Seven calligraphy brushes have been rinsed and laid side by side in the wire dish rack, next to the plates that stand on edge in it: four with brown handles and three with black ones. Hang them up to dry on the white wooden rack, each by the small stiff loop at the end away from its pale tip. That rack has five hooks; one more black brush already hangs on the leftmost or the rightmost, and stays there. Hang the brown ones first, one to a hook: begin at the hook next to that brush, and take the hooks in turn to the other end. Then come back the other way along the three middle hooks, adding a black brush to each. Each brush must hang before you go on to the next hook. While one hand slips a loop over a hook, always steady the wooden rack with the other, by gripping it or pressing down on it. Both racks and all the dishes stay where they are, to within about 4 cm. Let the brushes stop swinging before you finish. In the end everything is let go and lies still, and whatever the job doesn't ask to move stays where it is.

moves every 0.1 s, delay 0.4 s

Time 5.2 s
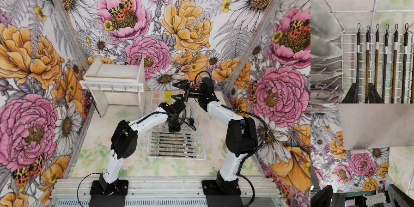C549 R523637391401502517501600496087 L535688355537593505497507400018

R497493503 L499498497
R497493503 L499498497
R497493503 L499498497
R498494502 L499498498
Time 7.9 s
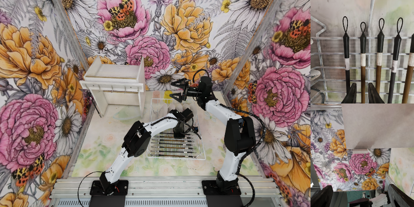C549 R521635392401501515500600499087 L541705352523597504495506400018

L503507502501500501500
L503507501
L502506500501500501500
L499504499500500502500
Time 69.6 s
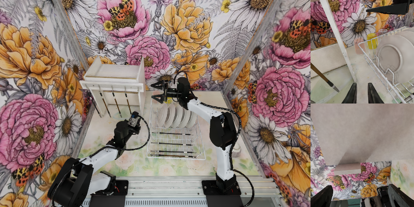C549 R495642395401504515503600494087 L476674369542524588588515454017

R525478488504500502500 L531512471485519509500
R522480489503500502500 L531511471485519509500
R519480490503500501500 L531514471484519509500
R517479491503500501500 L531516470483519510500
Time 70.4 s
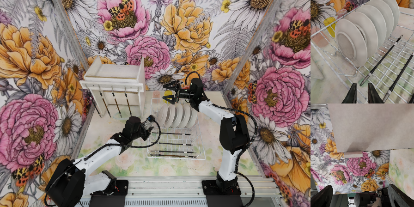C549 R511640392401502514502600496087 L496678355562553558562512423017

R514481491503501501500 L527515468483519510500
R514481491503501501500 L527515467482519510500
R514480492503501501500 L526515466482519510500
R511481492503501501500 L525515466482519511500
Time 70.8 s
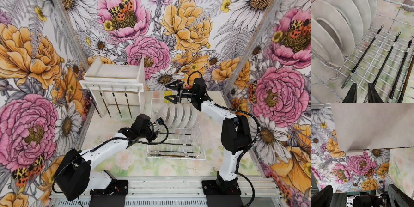C549 R514639392401502514502600496087 L506682348564567538546506411017

R508481493503501501500 L524515465481519511500
R505481493503501501500 L523516465481518512500
R505482493503501501500 L522516465481518512500
R505482493503501501500 L520517467482516512500
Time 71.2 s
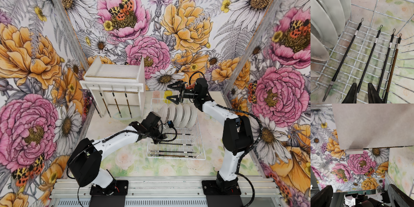C549 R517639391401502514502600495087 L516685342562577517529497404017

R505482493503501501500 L518516468483515512500
R504483494503501501500 L515516471485513511500
R504489497 L512515474486512511500
R502498500 L509514476488510510500
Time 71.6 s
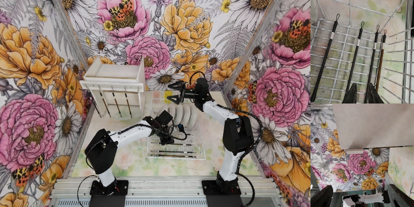C549 R517639391401502514502600496087 L527689335554584496513487402017

R500504502 L506513478489508509500
R499505502 L503512479490506508500
R499505502 L502511481491505508500
R499505502 L501510483491504507500
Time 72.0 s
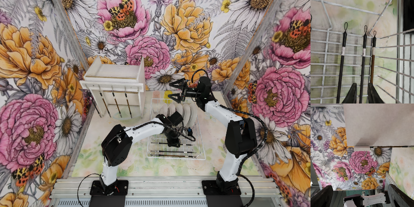C549 R518633389401500514500600500087 L534693331545588482502479402017

R499505501 L501509484492504507500
R499505501 L499509484493504507500
R499504501 L498509485493503507500
R499503501 L496510485493503507500
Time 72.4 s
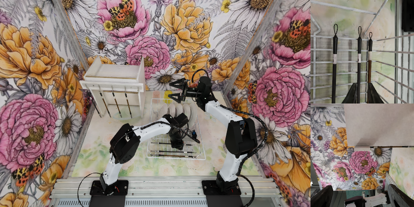C549 R519633389401500514500600500087 L538697328539589477498476403017

R499503501 L495511486494502508500
R499503501 L496511487494502507500
R499503501 L497510488495502507500
R499503501 L495508490495501506500
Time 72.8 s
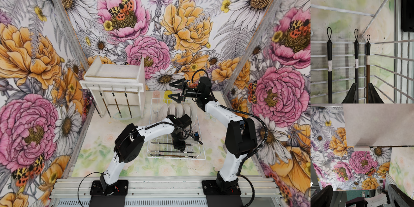C549 R519633389401501514500600499087 L540698327535590474496474404017

R499503501 L493506491496501506500
R499502501 L492505491496501505500
R499503501 L492505492496501505500
R499502501 L492505491496501505500
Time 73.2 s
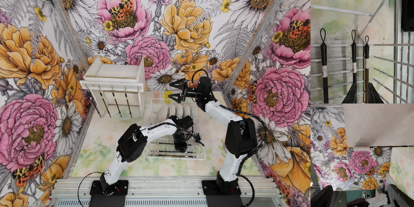C549 R519633389401501514500600499087 L542700326533590472495472404017

L492505491496500505500
L493504492496500504500
L495503494497500503500
L497502496
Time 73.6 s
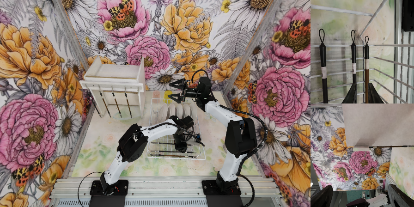C549 R518634389401501514501600499087 L542701326532590472495472404017

L499501498
hold
hold
L502499500
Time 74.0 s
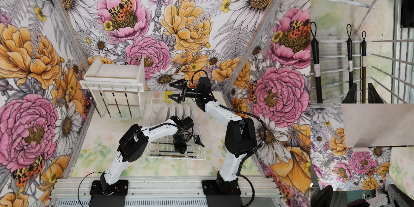C549 R518634389401501514501600498087 L540702324528591469495469405017

hold
L502499500
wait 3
L501504498500501502500
L500509496500501504500
L500511495501501505500
L498512494501501506500
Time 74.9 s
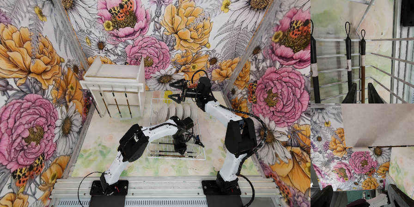C549 R518634389401501514501600498087 L540702324528591469496469405017

L497510497501501506500
L497510500502500505500
L496510501502500505500
L495510501503500506500
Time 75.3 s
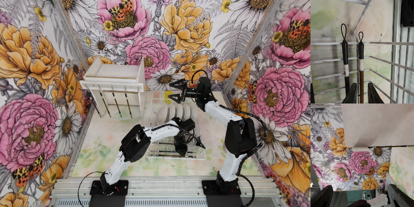C549 R518634389401501514501600498087 L541704322526591467494467406017

L496511501502500506500
L496511501502500505500
L495508502502499504500
L495505503503499504500
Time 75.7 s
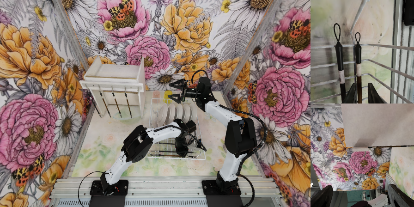C549 R518634389401501514501600498087 L542706320523591466494467406017

L495504503503499503500
L495504503503499503500
L495504503503499503500
L495504503503499503500
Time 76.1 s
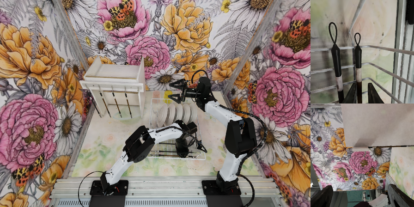C549 R518634389401501514501600498087 L542709320521592466494466406017

L495504503503500503500
L495504503502500503500
L494500504502499501500
L494496505502499500500
L493491507502498498500
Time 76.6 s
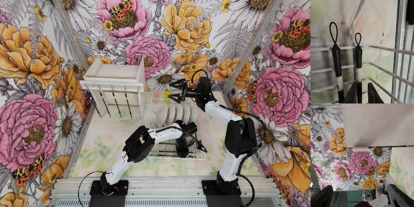C549 R518634389401501514501600498087 L542709320521592466494466406017

L493486507502498495500
L493481508502497494500
L494476510501497492500
L497473510501497491500
L499474508501497491500
L500481503500499493500
L501487500500500495500
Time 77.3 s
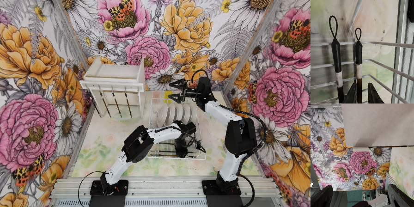C549 R518634389401501514501600498087 L540708320522592467495467406017

L501492498499500497500
L501495497499501499500
L501495497
L501497498499501500500
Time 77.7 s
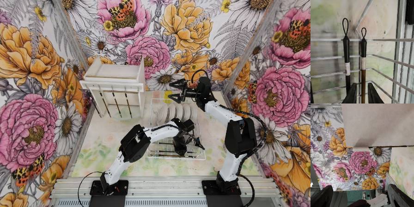C549 R518634389401501514501600498087 L540705323525592469496469405017

L501499498499501501500
L502500498
L501503497499501502500
L501502498
L501501499
hold
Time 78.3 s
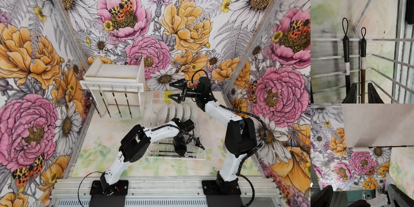C549 R518634389401501514501600498087 L540705322525592469496469405017

L500498500
L501498500
L501498500
L501498500
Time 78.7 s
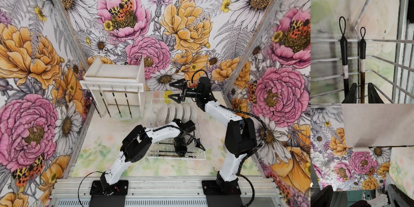C549 R518634389401501514501600498087 L540706322523592469496469405017

hold
hold
hold
hold
hold
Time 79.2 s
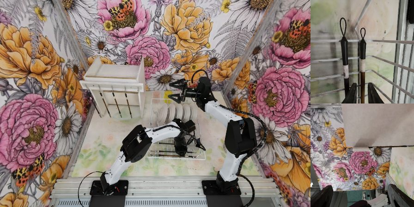C549 R518634389401501514501600498087 L540706322523592469496469405017

hold
L501501499500501500500
L501502498500501501500
L501504498500501502500
L500505497500501503500
L500505497500501503500
L499505497501501503500
L499505498501501503500
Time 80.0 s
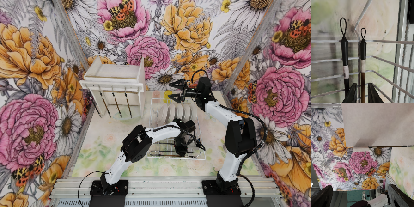C549 R518634389401501514501600498087 L540706322522592469496469405017

L498505499
L499505499
L498505500
L498505500
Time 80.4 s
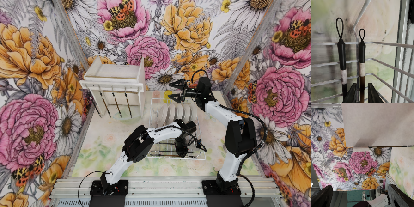C549 R518634389401501514501600498087 L541708321520592467496468405017

L498506500
L498506500
L498506500
L498506500
L498506501
L498505501
L497505500
L497504499
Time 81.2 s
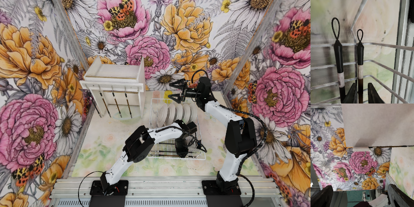C549 R518634389401501514501600498087 L541708320520592467495467406017

L498502499
hold
hold
hold
